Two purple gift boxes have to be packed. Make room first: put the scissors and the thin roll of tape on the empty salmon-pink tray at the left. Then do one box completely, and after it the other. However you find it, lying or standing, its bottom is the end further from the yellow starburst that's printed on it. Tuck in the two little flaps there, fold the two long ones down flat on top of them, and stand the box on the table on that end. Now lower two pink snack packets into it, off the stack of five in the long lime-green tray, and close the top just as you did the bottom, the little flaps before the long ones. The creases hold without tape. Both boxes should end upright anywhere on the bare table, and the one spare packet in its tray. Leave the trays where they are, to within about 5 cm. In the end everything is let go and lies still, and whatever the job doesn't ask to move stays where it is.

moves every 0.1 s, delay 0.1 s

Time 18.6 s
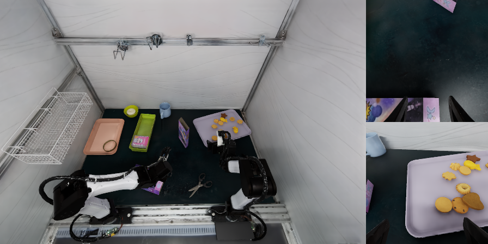C551 R556711385478543588597506522094 L479714336518579559593505464055

L554490481499518493500
L546489485499515493500
L546489485499515492500
L547490482499516493500
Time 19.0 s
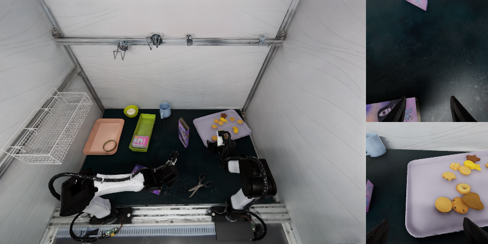C551 R556711385478543588597506522094 L489714331526579555588504452058

L555491478499518493500
L547490482499515493500
L546490482499515493500
L548490481499516493500
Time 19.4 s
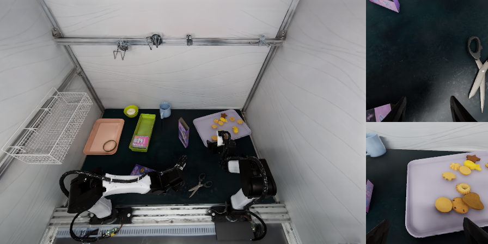C551 R556711385478543588597506522094 L500716326533580550580504441058

L553491478499518493500
L546490481499516493500
L541490484499515493500
L538489486499513493500
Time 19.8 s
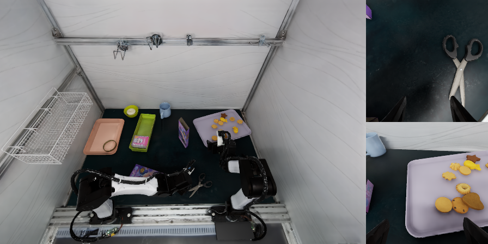C551 R556711385478543588597506522094 L509717321539580545572503431058

L538489486499513493500
L536489486499512493500
L532489488500511494500
L529488490500510494500
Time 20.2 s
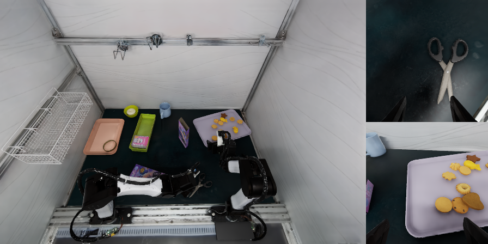C551 R556711385478543588597506522094 L516718318544580541565503424058

L527489491500509494500
L526489491499508494500
L526489491500508494500
L526489491500507494500
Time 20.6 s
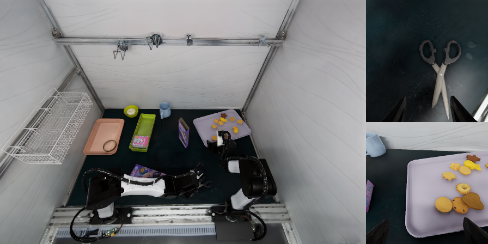C551 R556711385478543588597506522094 L520718317545580539561504421058

L523489492500507494500
L520488493499506494500
L518488494499505494500
L518487495499504493500
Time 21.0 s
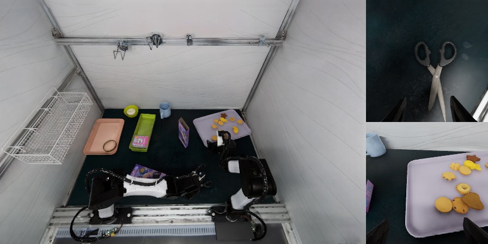C551 R556711385478543588597506522094 L522719316546580538559505419058

L517488495499504493500
L516488495499504494500
L514489496499503494500
L510492497499502496500
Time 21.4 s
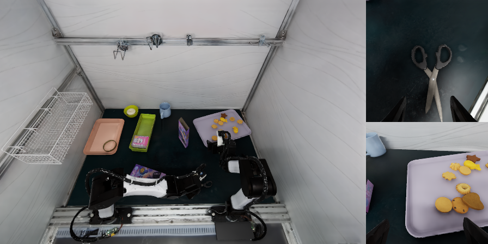C551 R556711385478543588597506522094 L524717315549579537557503418058

L505497498
hold
hold
hold
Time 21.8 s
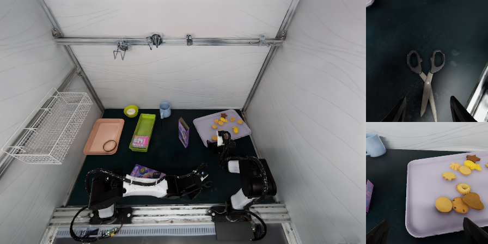C551 R556711385478543588597506522094 L526716315552578536556501417058

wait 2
L506505503500500498500
L513510505501500496500
L515520507501500497500
L514523509
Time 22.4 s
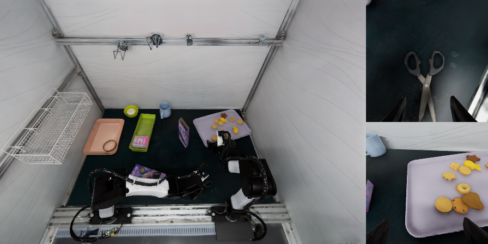C551 R556711385478543588597506522094 L528718315553577535556500417058

L512520509
L510515508
L508510507500500498500
L506509508
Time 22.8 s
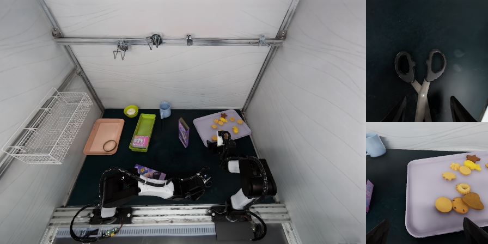C551 R556711385478543588597506522094 L531726315553577535555500416058

L503506507
L501506508
L499506507
L498508508500499501500
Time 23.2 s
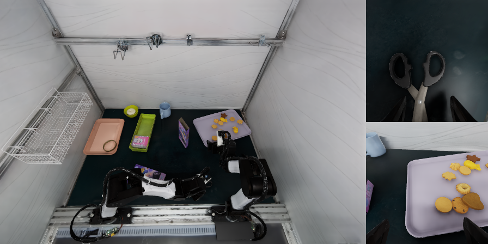C551 R556711385478543588597506522094 L533729315554577534554500416058

L496511508
L496512507
L496508507
L496504506
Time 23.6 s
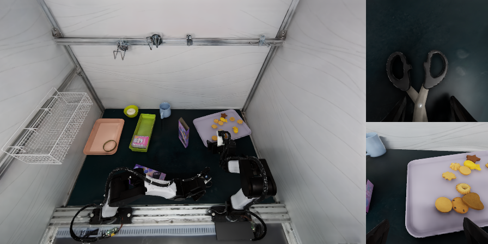C551 R556711385478543588597506522094 L533731316553577534554500416058

L496502506
L496502506
L495503506
L495503506
L495503505
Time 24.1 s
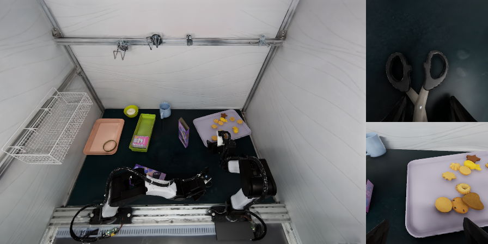C551 R556711385478543588597506522094 L533731316553577534554500416058

L496503503
L496503500
L497503499
L497503499
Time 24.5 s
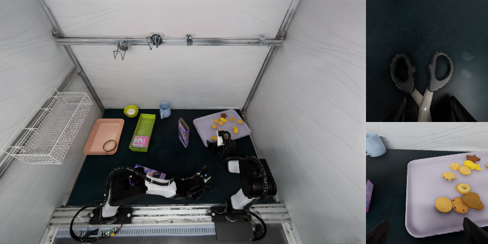C551 R556711385478543588597506522094 L533732318553577535555500416058

hold
hold
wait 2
L500500500500500501494
L500500500500500501494
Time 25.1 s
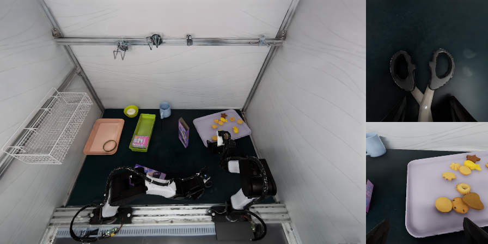C551 R556711385478543588597506522094 L532732317553578535555500416058

L500499500500500501488
L500500500500500501488
L500499500500500501488
L500500500500500501488
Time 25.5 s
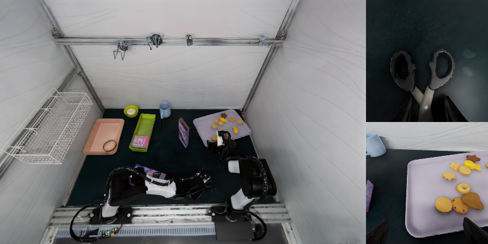C551 R556711385478543588597506522094 L532732317553578535555500416042

L500500500500500501488
L501499500500500500488
L501500499500500500488
L501500500500500500488
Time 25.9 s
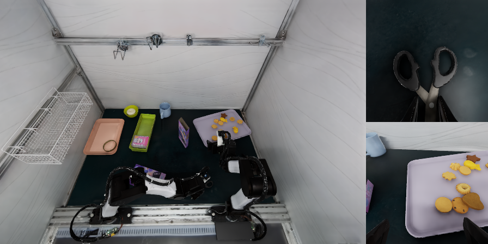C551 R556711385478543588597506522094 L532732317552578535555501416026

L500500500500500500488
L500500499500500500488
L500500499500500500494
L500500499500500500494
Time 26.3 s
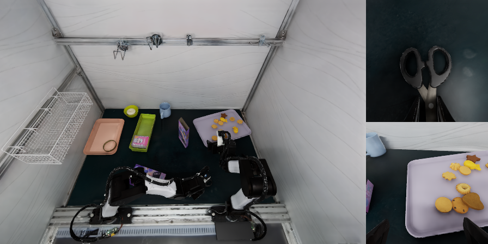C551 R556711385478543588597506522094 L532732318552578535555501416023

L496495499500499502494
L491489499499499505504
L479478510500494506500
L468468520501488506500
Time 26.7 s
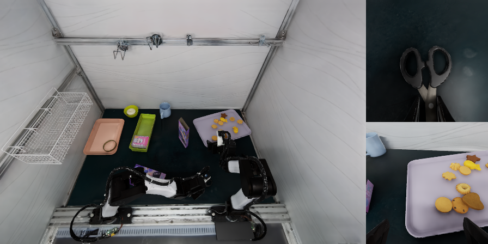C551 R556711385478543588597506522094 L531732317550579535555502416023

L461464529501484505500
L460464536503481502500
L461469537503480501500
L470477527503484500500
